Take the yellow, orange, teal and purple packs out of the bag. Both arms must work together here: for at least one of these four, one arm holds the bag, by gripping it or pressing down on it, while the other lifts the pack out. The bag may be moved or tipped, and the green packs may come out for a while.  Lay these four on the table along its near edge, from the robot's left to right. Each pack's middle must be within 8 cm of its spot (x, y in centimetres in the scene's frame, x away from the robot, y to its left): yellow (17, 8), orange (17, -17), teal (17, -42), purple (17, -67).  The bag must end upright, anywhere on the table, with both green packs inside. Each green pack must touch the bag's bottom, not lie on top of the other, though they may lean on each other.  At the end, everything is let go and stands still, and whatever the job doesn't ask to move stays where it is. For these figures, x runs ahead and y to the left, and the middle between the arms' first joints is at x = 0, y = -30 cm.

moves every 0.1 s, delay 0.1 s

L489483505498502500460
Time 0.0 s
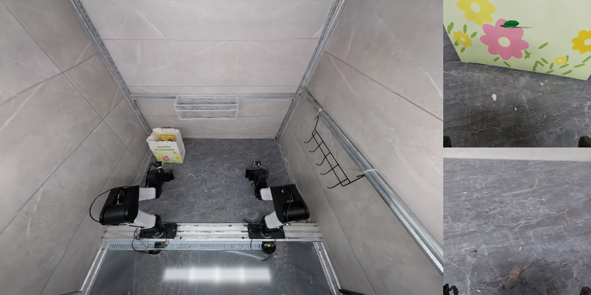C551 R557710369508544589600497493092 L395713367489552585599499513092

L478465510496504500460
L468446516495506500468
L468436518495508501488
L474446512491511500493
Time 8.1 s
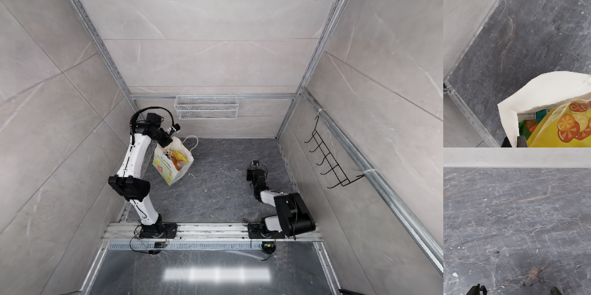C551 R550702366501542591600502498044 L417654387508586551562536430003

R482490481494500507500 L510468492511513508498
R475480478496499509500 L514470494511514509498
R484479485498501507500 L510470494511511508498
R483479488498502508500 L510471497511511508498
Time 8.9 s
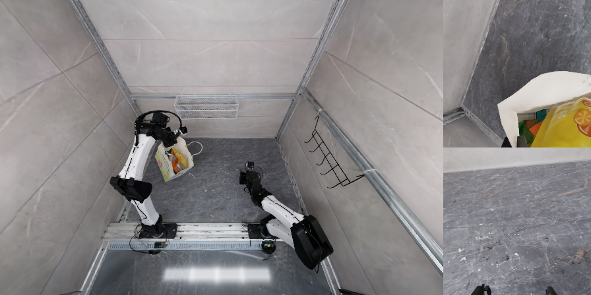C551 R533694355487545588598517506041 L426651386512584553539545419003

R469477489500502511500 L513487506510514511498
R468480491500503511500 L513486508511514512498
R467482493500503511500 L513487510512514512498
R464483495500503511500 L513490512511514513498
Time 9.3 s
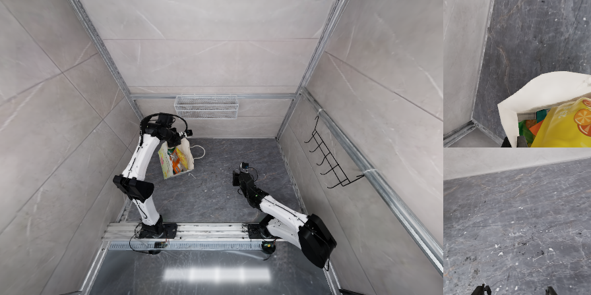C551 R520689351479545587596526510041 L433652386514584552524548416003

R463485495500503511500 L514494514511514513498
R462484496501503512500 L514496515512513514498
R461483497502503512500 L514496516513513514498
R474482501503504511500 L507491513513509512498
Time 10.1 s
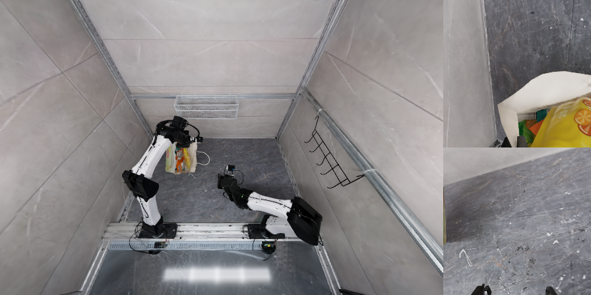C551 R496689346468544584591539514041 L446660390513584554495554416003

R470479503503503512500 L509495519515507513498
R467479504503503512500 L509495521516506514498
R457480502503501513500 L513500526517507515498
R454483506503500513500 L516505530518508517498
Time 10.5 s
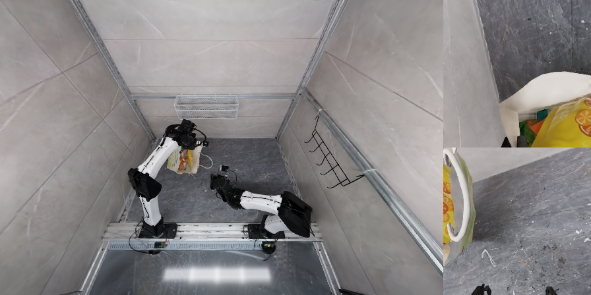C551 R485687345464542583588546515041 L453665391510582556483557419003

R455485511503501514500 L517510532518508517498
R457485514503501514500 L517512532517508516498
R469483511503501512500 L511507528514505512497
R473483510503501511500 L504500523511503507497
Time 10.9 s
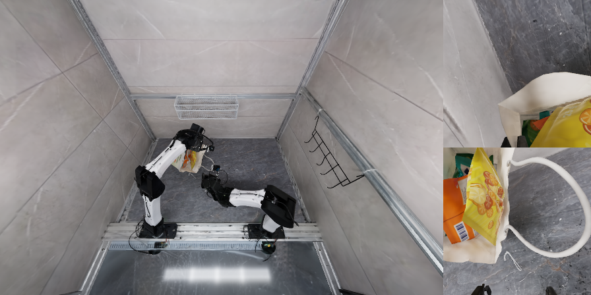C551 R472689347459539582584552516041 L461670394505578562467560427003

R475483510503500510500 L497494519510500503497
R474486510502500509500 L496492515508500502497
R477488509502499508500 L495492513507499501497
R480488507502499507500 L496492512507499501497
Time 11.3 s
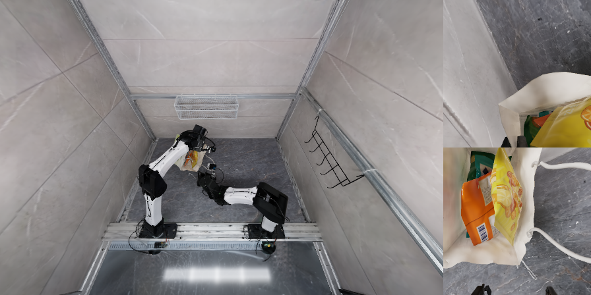C551 R466688350458536583581557516041 L462672397503576565463561430003

R482487506502499507500 L496492511507499501497
R483487506502499506500 L496492509506499500497
R484488505501499506500 L496491507504499500498
R484488505501499506500 L497492503503500500498
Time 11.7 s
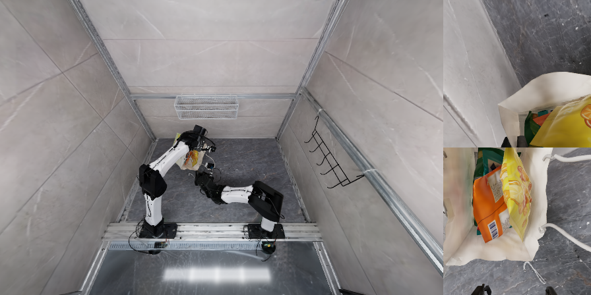C551 R462689352456535583579558517041 L462672399503574567463563432003

R485489505501499506500 L498493501
R488489505501500505500 L500494499
R491489504502500505500 L500494498
R493488503502500505500 L500494498
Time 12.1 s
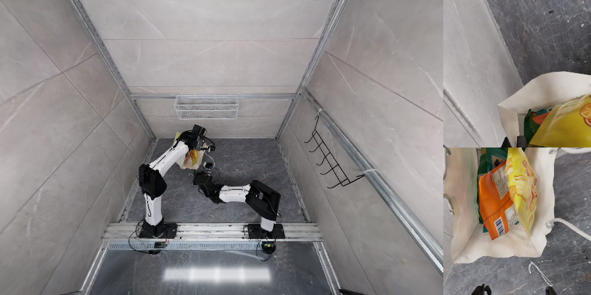C551 R460689353455535582578560517041 L461672400503573568463564433002

R494488502502500504500 L500494498
R494489502501500504500 L500494498
R494490502501500504500 L500495498
R495491502501500503500 L500495498
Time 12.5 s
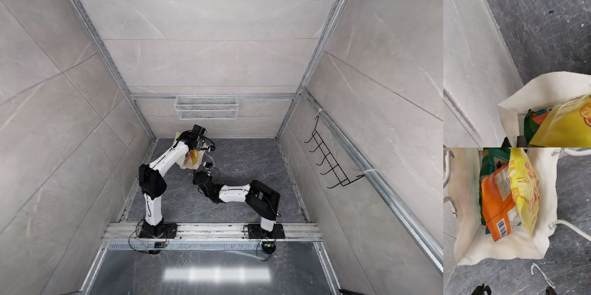C551 R459688353455534583578561518041 L461672400503573568463564433002

R496494501 L500495498
R498497500 L500495498
L500495498
L500495499
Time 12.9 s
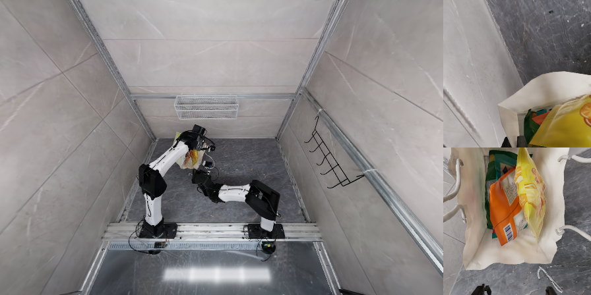C551 R458686354454532583576562518041 L461672400503573568463564433003

L499495499
L499495499
L499495499
R498505514503506498500 L499495499
R496511527506512496500 L498495499
R496514537507514495500 L499496499
R500514540507514494500 L499495499
R503506540506511496500 L499495499
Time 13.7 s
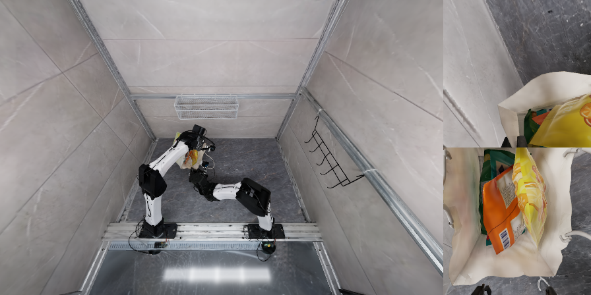C551 R454691359460531586579560515041 L461672400503573568462564433003

R503500540505509498500 L499495500
R502500537504506498500 L499495500
R500504534503504498500 L499496500
R500506527502503497500 L500496501
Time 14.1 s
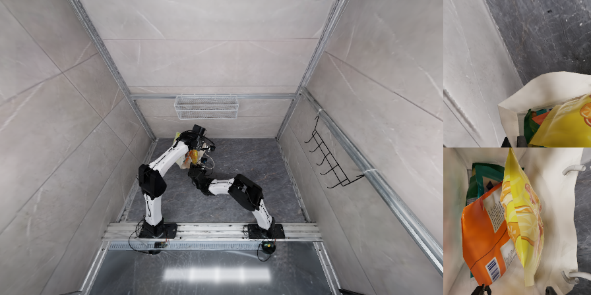C551 R452692370466527590580559512041 L461672400503573568462564433003

R500506521501501497500 L500498501
R502503512501500497460
R503502507500500498460
R504502505500500498481
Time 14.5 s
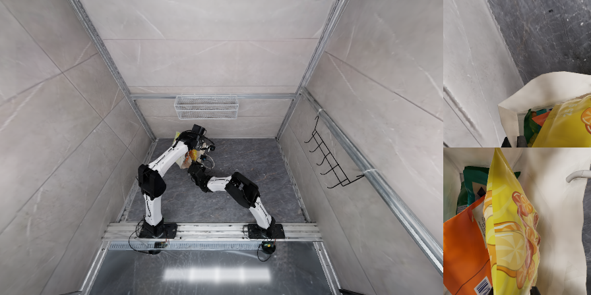C551 R451693376468527591580559511014 L461671400503573568462564433003

R504502505500500498493
R504502505500500498493
R504501505500501498493
R504502499507505500493
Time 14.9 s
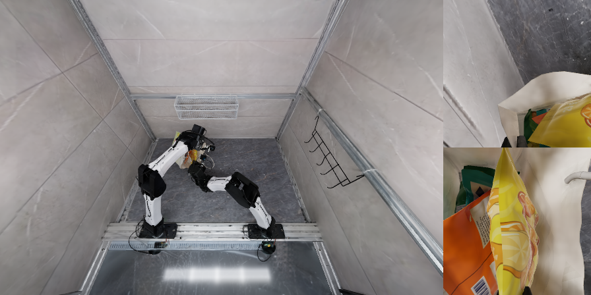C551 R451693376467527591580558512008 L461671400503573569462564433002

R504503492513509502493
R507502484518513504493
R511501477520516505493
R518492468518515504493
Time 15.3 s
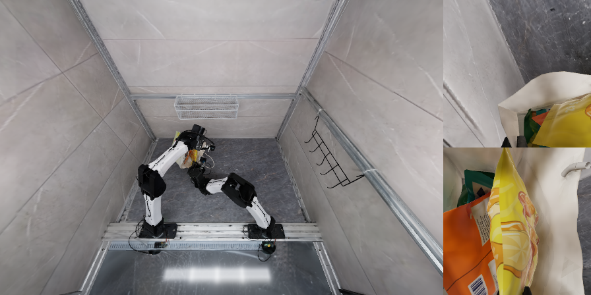C551 R451695375472516595580558514008 L461670400503572569462565434002

R523486462514513503493
R524484463510510502493
R524481461507508502493
R525477460505506501493 L501499502
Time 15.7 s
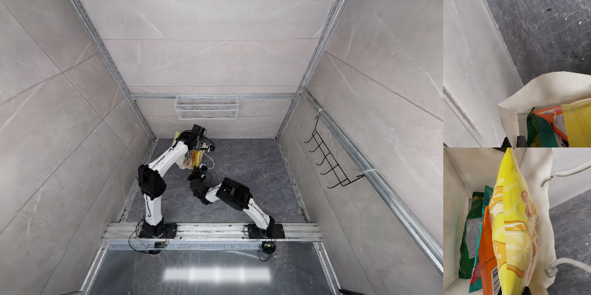C551 R455694365482502598580558513007 L461671399502573568463564433002

R526475459504505500493 L501499502
R519480469503503500493 L501498502
R516483473 L502499502
R515484477 L501499502
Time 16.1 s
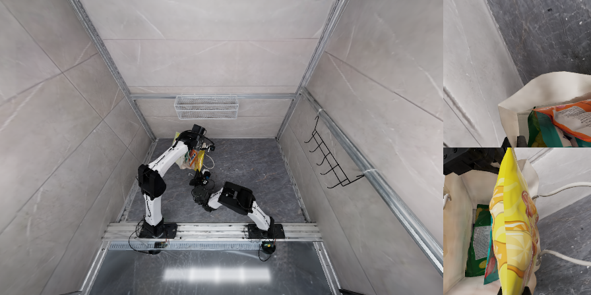C551 R461690356486498599581558512007 L461671400502573568463564433002

R517482478500501500494
R515480479
R514482482499501502494 L500502499
R513487485 L500502498
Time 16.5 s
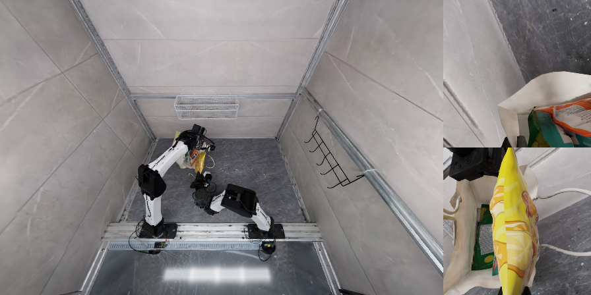C551 R463686350485498599581558513007 L461670400503572569463565434002

R512491486 L500502499
R512494487 L500502499
R512495487498500499494 L500502499
R512495487 L500502499
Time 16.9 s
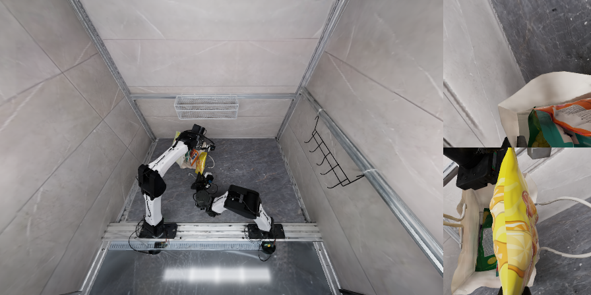C551 R465684348485498599580558513007 L461670400503572569463565434002

R510494489 L500502499
R508496491 L499502499
R506498493 L499502499
R507499493 L500502499
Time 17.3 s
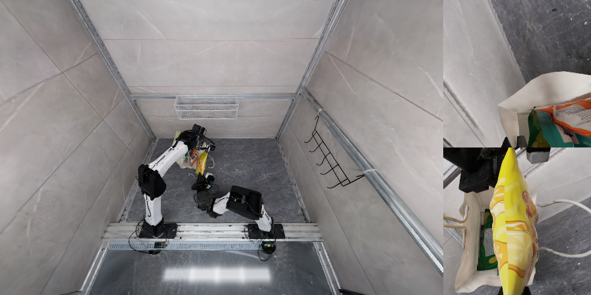C551 R466683346485498599580559513007 L461670400503572569463565434002

R506499493 L500502499
R506499493 L500502499
R505498495
R504498498
R502500500
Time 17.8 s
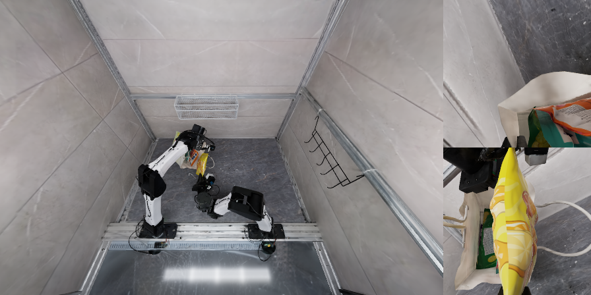C551 R467682345485499599580559513007 L461670400503572569463565434002

hold
hold
hold
hold
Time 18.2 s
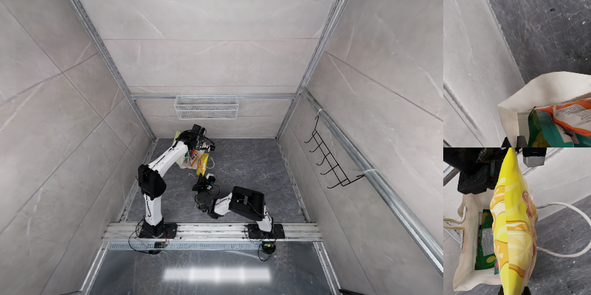C551 R468683345486499599580558512007 L461670400503572569463565433002

R494505493495495502494
R488509486490490505494
R483512480486485508494
R479515478484483510494
R478521478483481509494
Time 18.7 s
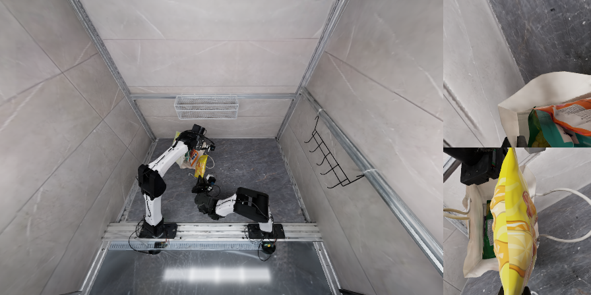C551 R465683341478506597575564513007 L461670400503572569463565434002

R477525478482481508494
R477525477481481508494
R476521476481481510494
R476519475481481511494
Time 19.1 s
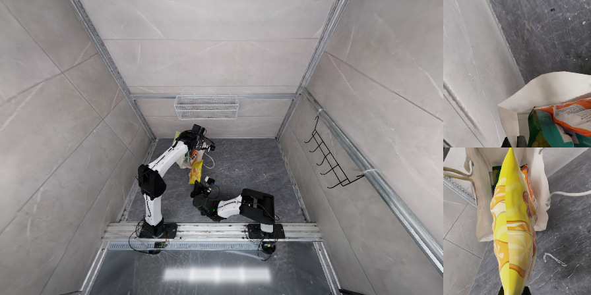C551 R459689335461518590567573514007 L461670400503572569463565434002

R476518475481480511494
R472518474481480511494
R467517472481480511494
R460518471482480511494
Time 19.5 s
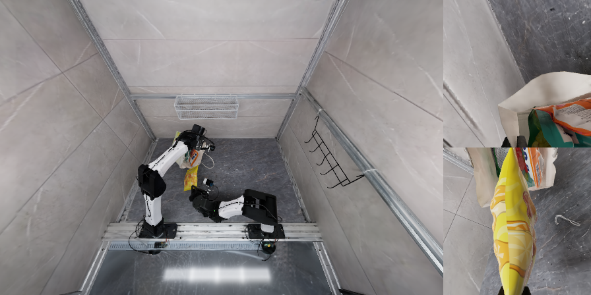C551 R453694329445528578557582511007 L461670400503572569462565434002

R455518473483482510494
R458516478486485508494
R456516480487486508494
R454514480488487508494
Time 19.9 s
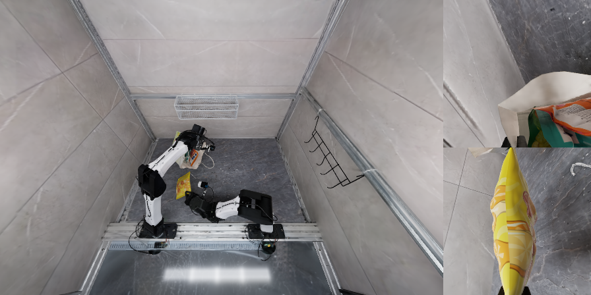C551 R443699322431534564548587505007 L461670400503572569462565434002

R450515480488487509494
R449515478488487509494
R450514478488486509494
R449512478488487510494
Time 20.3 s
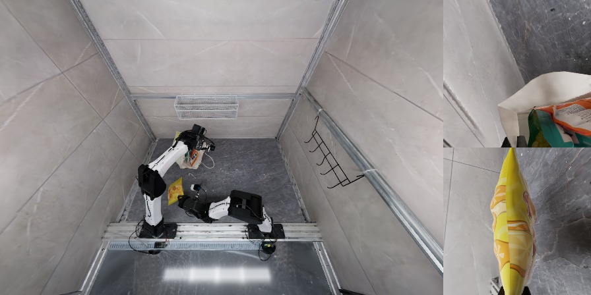C551 R431705317423537552543590499007 L461670400503572569463565434002

R448511479489487510494
R448512478489487510494
R451512479489487510494
R456514484491489509494
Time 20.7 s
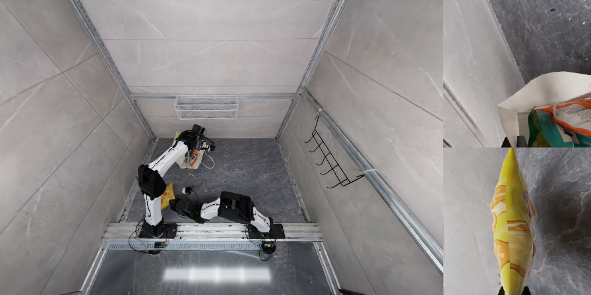C551 R417710312416537539537592493007 L461670400503572569463565434002

R462514489494491508494
R468511493496493507494
R473509496498495506494
R478510498499496505494
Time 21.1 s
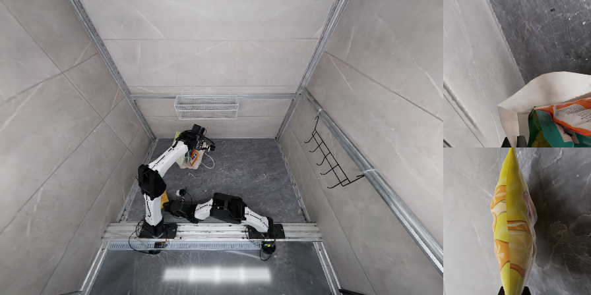C551 R408715310412536531534593489007 L461670400503572569463565434002

R481512500499497504494
R484513500500497503494
R486514501
R489514501
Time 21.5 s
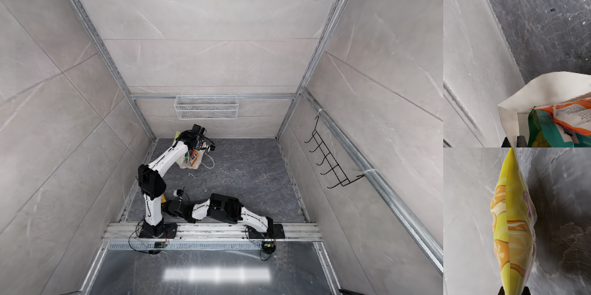C551 R403716310411533530531594489006 L461670400503572569463565434002

R490515501
R490516502
R489518502
R492517502500498500532
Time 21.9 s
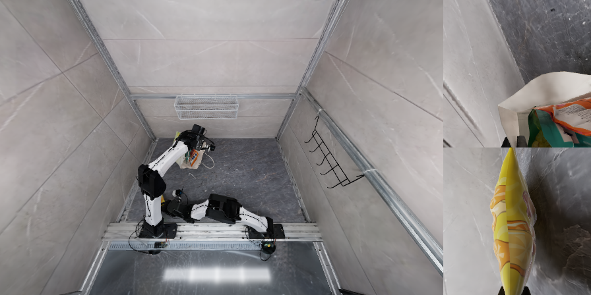C551 R401717310410532530530595489006 L461670400503572569463565434002

R494516500500498499532
R496514500500498499523
R496510501
R495508501
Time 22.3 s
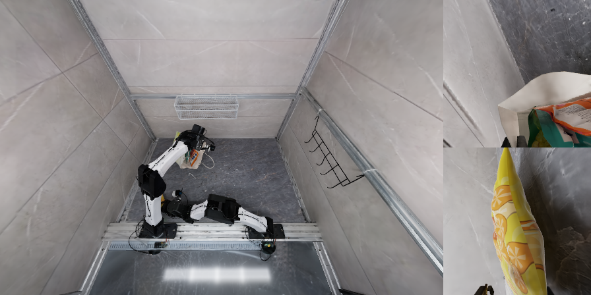C551 R400719310410533529531594489037 L461670400503572569463565434002

R495508501
R496507500
R497502501
R497497502
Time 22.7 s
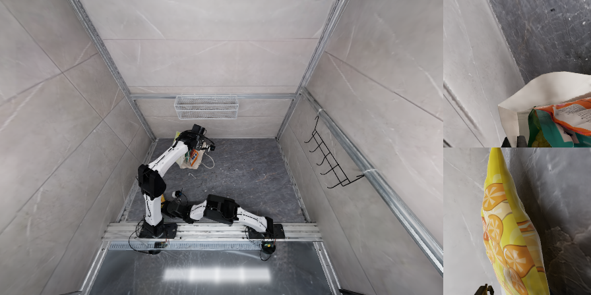C551 R400722309410535528533594489037 L461670400503572569463565434002

R497493502
R498494502
R500497502
R500499502
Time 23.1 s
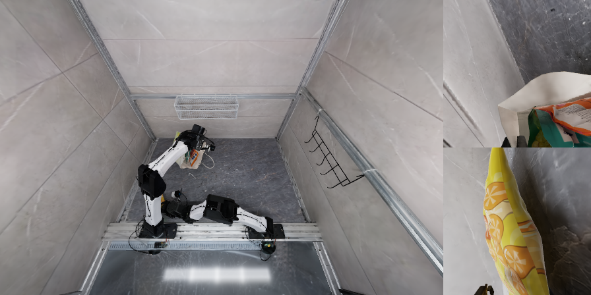C551 R399721309410533527531594489037 L461670400503572569463565434002

R501500502
hold
hold
hold
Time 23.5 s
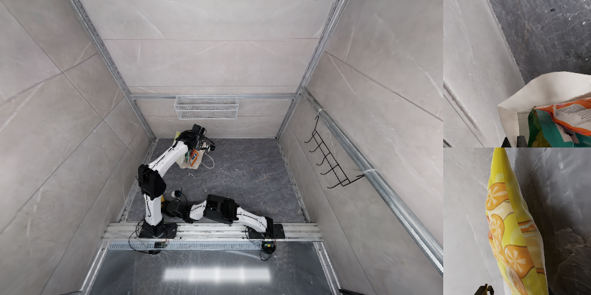C551 R399721310409532528531595490037 L461670400503572569463565434002

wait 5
R515499496
R529497491
R529495491
R532482494502502499500
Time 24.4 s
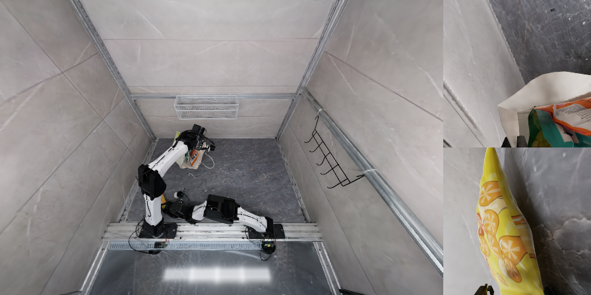C551 R404724309410534528532594489037 L461670400503572569463565434002

R534476498504503499500
R529475499504503499500
R527467508507506498500
R525460514510507497500
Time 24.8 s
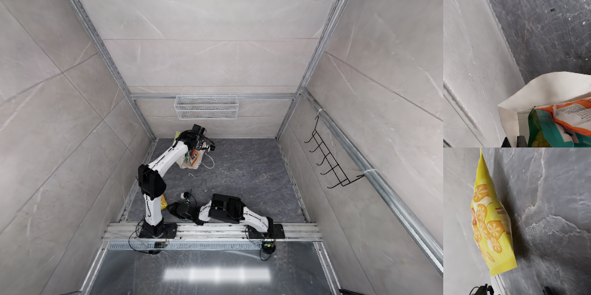C551 R415723308412537529536593490037 L461670400503572569463565434002

R529460517511508495500
R533461522513509493500
R536467525513510491500
R538475524512510489500
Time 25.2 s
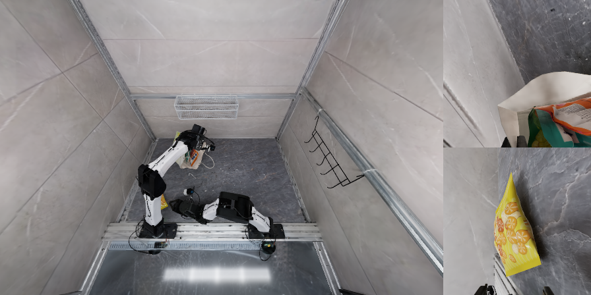C551 R422713312415537538539592498037 L461670400503572569463565434002

R539476524513511488500
R540475524513511488500
R539476523512510488500
R539476526513510488500
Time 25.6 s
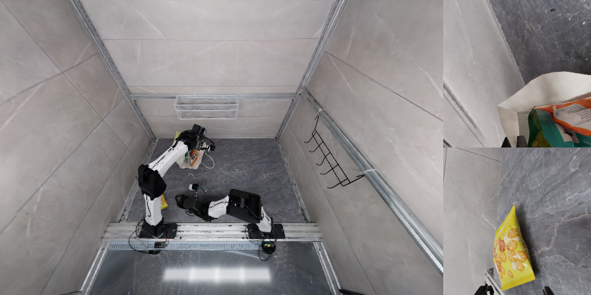C551 R432706318422539549547588505037 L461670400503572569463565434002

R539477529513511487500
R537481527512510487500
R535481530512510487500
R535481532512510486500
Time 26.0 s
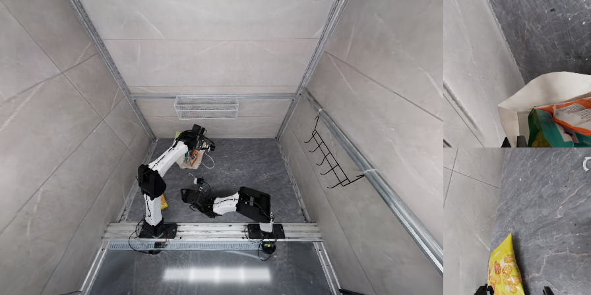C551 R441699326430539560555583511037 L461670400503572569463565434002

R532483531512510487500
R530482533512510487500
R527480534512510487500
R524478534511509488500
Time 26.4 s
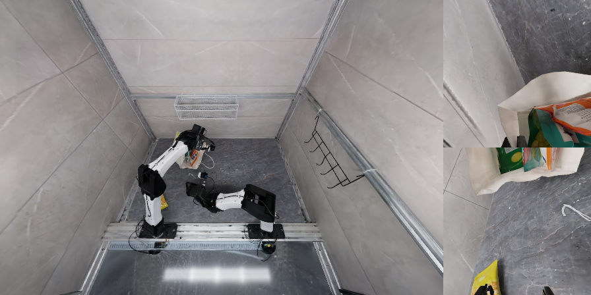C551 R449696336440539570565575514037 L461670400503572569463565434002

R517477526509507492500
R513474521509506495500
R512475517508505496500
R511476518507505496500
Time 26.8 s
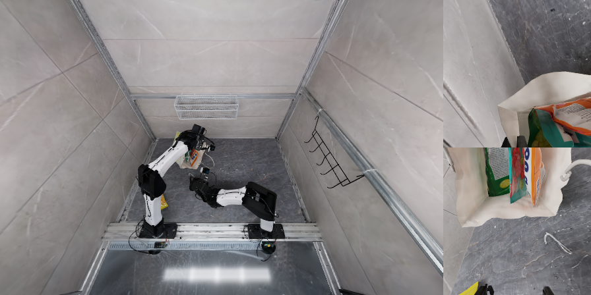C551 R453694345448539576573567516037 L461670400503572569463565434002

R511475518506506497500
R509476515506505498500
R509480511505504498500
R508482510504504498500
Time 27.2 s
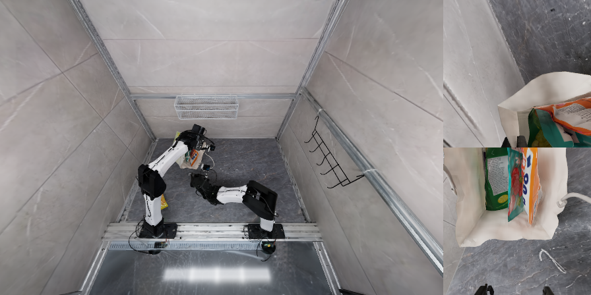C551 R455691350451537579576563517037 L461670400503572569463565434002

R508481510504504499500
R507480510504504499500
R507482509503504499500
R506484506503504500500
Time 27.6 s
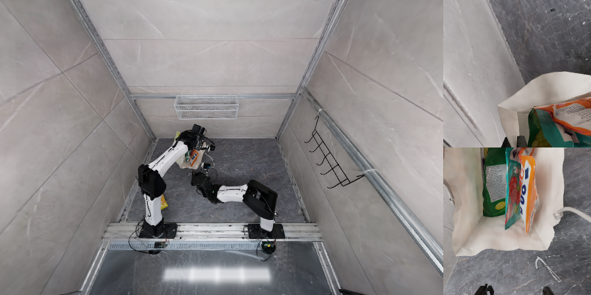C551 R456690352453536581578561518037 L461670400503572569463565434002

R505485504502503500500
R505487502501503500500
R504487502
R504487502501503501500
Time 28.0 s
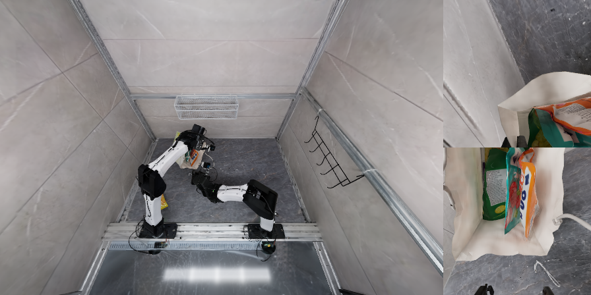C551 R457689353454535582578560518037 L461670400503572569463565434002

R504487502
R504488501
R504490500
R502491500
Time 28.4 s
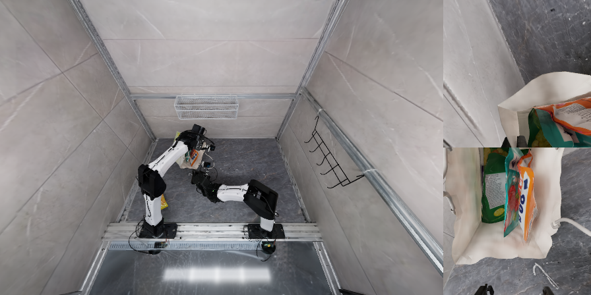C551 R458688353456535583579559517037 L461670400503572569463565434002

R501495500
hold
R500502499
R499502499
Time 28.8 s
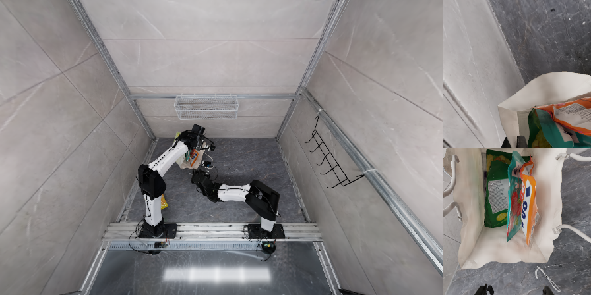C551 R458685354456534583578560517037 L461670400503572569463565434002

hold
hold
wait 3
R494508512502503499500
R489515524505506499500
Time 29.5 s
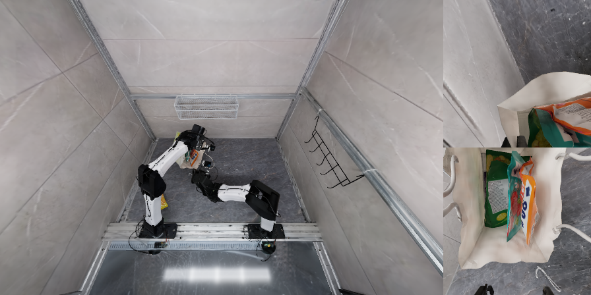C551 R458685354456534583578560516037 L461670400503572569463565434002

R485522536507510498500
R490523529506508497500
R492522530507508497500
R490515533508508498500
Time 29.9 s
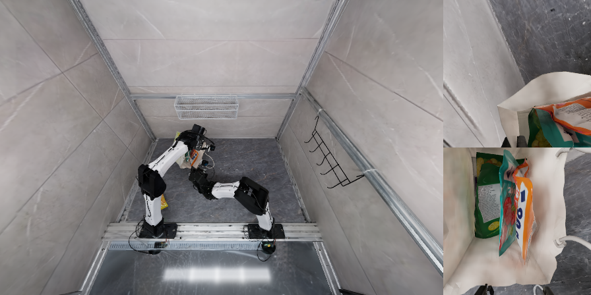C551 R454691361463531587580558513037 L461670400503572569463565434002

R487513536509509499500
R490517537506507498500
R492517535504504497500
R492514536502502498500
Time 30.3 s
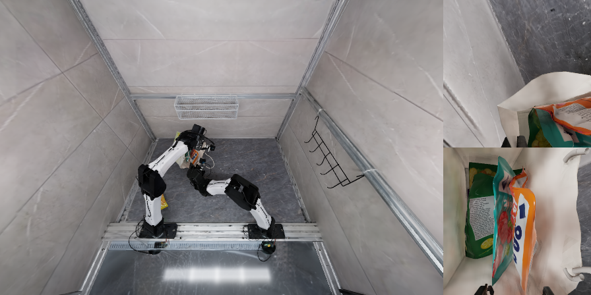C551 R450694371469526592581558511037 L461670400503572569463565434002

R490514536
R490516527
R490520519499497496500
R492521509499496495463
